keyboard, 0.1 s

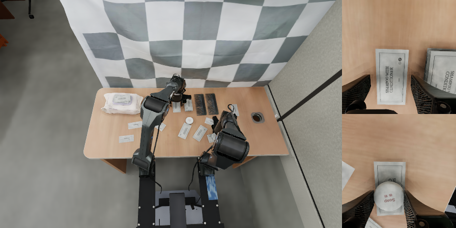R 253 915 335, -1 100 -1, 24 0 -97, 42. L 32 922 541, -1 100 0, 100 1 8, 60. Camera 940, 0 89 46, 100 0 0

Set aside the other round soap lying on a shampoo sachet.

R> d14 r5 w4 x6 L> a8 r8 s9 q4
